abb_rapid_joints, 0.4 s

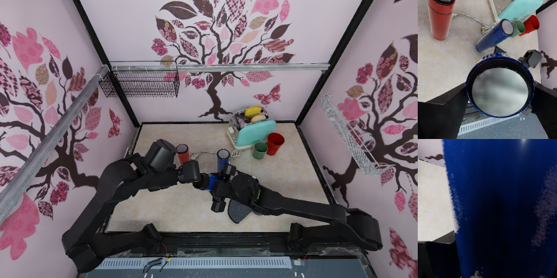R joints 65 73 45 5 10 -28, 196 51 219, 53 75 -39, 81 -32 49, 51. L joints -48 65 97 -85 0 -52, 154 136 352, 41 -45 -79, -3 -88 48, 59. Camera -113 51 881, 63 0 -77, -1 -100 -1
T_ROB_R: MoveAbsJ [65.5,73.3,44.9,5.2,10.1,-28.0], vmax, fine, tool0;
T_ROB_R: g_MoveTo 51.4;
T_ROB_L: MoveAbsJ [-47.7,64.7,97.3,-84.8,-0.1,-52.3], vmax, fine, tool0;
T_ROB_L: g_MoveTo 58.6;

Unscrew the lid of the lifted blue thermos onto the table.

T_ROB_R: MoveAbsJ [64.6,73.0,44.1,6.4,8.1,-25.5], vmax, fine, tool0;
T_ROB_R: g_MoveTo 41.1;
T_ROB_L: MoveAbsJ [-44.5,66.2,100.4,-86.2,0.3,-49.7], vmax, fine, tool0;
T_ROB_L: g_MoveTo 44.2;
